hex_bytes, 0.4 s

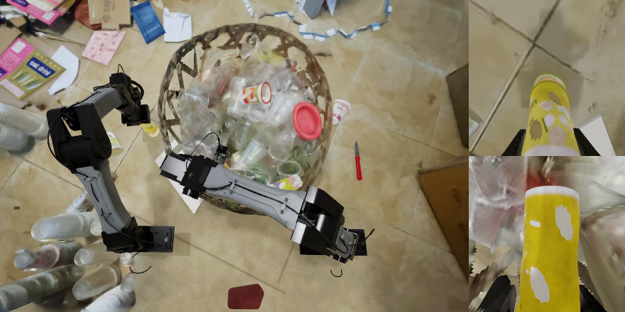R -73 701 89, 2 100 6, 94 0 -34, 54. L -382 858 372, 0 100 6, 99 0 15, 43. Camera 964, -1 97 25, 100 1 0

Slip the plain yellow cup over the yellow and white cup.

8127FF8208008008006B38008008008008008008BE
